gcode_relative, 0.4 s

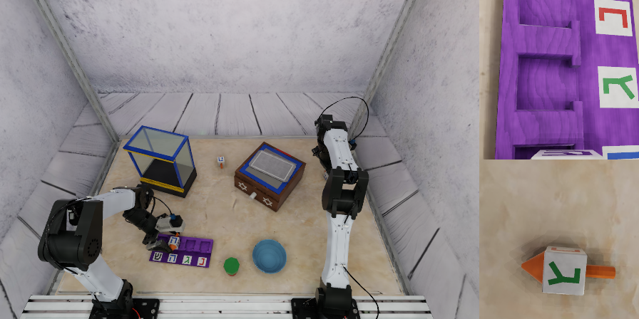R 500 -406 88, 11 -32 -94, -95 -31 -1, 92. L 206 188 35, -23 -60 -76, -97 12 20, 71. Camera -141 -46 879, 65 0 -76, 0 -100 0

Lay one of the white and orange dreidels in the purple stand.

T2 G91 G1 X3.8 Y-0.8 Z-6.2 A-0.1 B0.2 C0.0 S66.4
